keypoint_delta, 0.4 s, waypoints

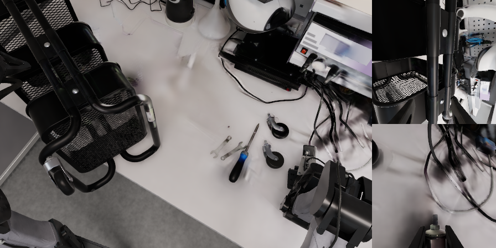R 393 934 267, 47 62 63, 88 -38 -28, 27. L -358 547 368, 48 70 53, 58 -71 41, 47. Camera 969, 0 91 42, 100 0 0

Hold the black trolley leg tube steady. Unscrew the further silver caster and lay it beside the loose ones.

R499502497521493490474514506 L500500500503497502498503498
